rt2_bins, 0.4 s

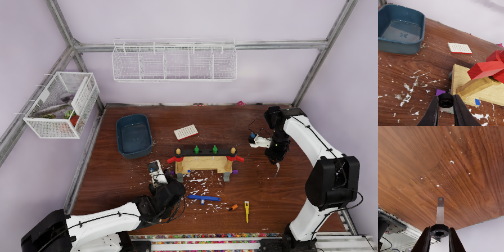R 301 -292 139, -10 -13 -99, 81 -59 0, 21. L 251 152 129, 91 2 -41, 15 -94 30, 20. Camera -121 63 886, 63 -1 -78, -1 -100 0

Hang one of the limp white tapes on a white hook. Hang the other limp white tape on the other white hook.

0 128 128 128 128 128 128 233 118 96 144 133 114 114 234
